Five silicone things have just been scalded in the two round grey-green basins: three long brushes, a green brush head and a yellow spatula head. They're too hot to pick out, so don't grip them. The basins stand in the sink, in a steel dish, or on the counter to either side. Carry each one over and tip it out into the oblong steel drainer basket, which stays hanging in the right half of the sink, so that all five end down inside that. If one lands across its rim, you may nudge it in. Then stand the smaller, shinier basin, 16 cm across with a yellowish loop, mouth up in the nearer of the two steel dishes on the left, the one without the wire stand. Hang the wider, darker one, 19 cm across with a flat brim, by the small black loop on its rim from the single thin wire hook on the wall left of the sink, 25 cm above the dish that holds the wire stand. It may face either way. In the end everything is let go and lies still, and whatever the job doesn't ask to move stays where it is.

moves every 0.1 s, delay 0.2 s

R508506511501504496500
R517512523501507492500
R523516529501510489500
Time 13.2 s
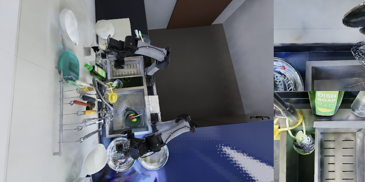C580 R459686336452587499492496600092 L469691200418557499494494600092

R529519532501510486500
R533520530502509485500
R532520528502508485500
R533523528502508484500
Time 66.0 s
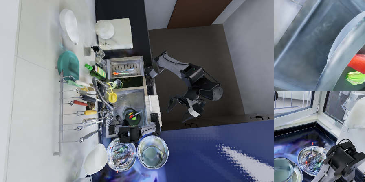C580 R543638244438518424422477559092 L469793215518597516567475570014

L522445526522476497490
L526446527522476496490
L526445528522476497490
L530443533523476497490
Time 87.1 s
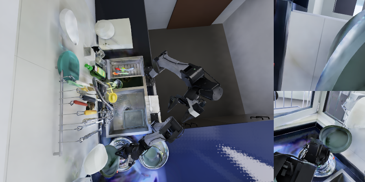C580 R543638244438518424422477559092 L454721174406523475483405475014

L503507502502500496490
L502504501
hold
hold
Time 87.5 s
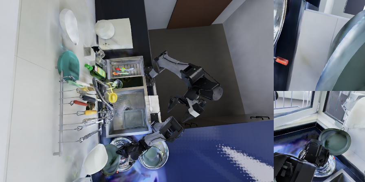C580 R543638244438518424422477559092 L455724175407529476478407471014

L499498499
L499497498
L499497498
L499497498
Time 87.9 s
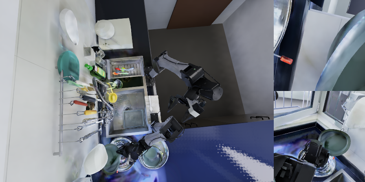C580 R543638244438518424422477559092 L455725175408531477477407470014

L499497499
L499497499
L499497499
L495499500500500502490
L492501501501501502490
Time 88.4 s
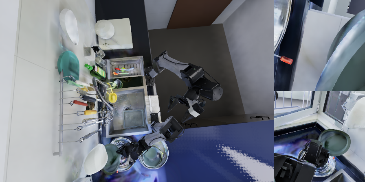C580 R543638244438518424422477559092 L455725175408531477477407471014

L491501501
L489503502501501503490
L488502501501501504490
L488501500502501504490
L489502499502501505490
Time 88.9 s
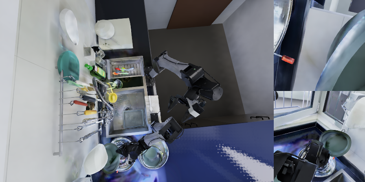C580 R543638244438518424422477559092 L454726176407531478476407471014

L489502499502501505490
L489502499502501505490
L491500501502501505490
L493498502502501504490
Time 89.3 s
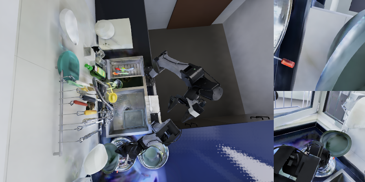C580 R543638244438518424422477559092 L452728175407530479477407471014

L494497502502501504490
L495499502502501503490
L496499502502501502490
L496500503502501502490
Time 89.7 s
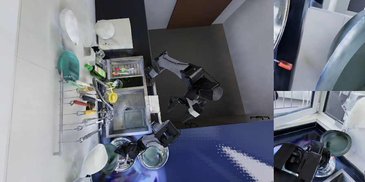C580 R543638244438518424422477559092 L451728175406528479479407471014

L497501503502501502490
L497501502
hold
hold
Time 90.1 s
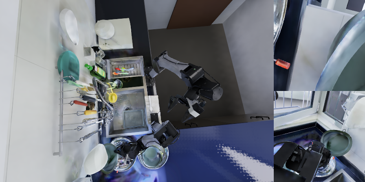C580 R543638244438518424422477559092 L450728175406527480480407470014

hold
hold
L501502501
L501502501
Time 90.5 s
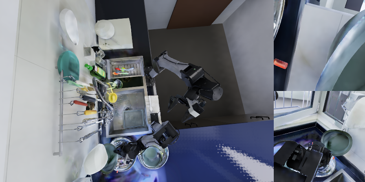C580 R543638244438518424422477559092 L450727175405526480481407469014

L499505501
L497508501
L495511500500501499490
L494512498500501500490
L493510496500501502490
L491507495500502503490
L492510495500504503490
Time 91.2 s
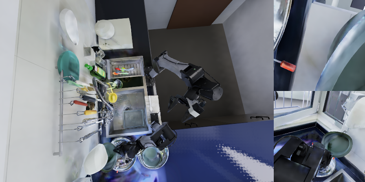C580 R543638244438518424422477559092 L448731176405526481480407469014

L493511496501505503490
L494511497501506503490
L497507500500505502490
L498506500500505502490
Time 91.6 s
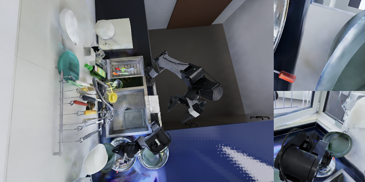C580 R543638244438518424422477559092 L445733174404522483484406469014

L498508500500506502490
L497509499500507503490
L497510500500507503490
L499508501501505501490
